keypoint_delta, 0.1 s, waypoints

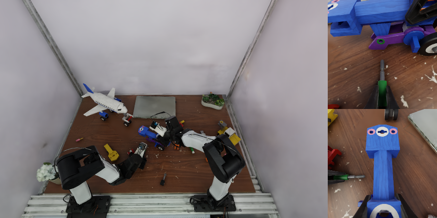R -32 823 453, -63 71 32, 45 -1 89, 36. L -118 883 381, 31 52 80, 90 11 -42, 12. Camera 896, 0 78 63, 100 -1 0

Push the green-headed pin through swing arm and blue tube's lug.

R500500500507500514494500487 L498487510500484509523486500
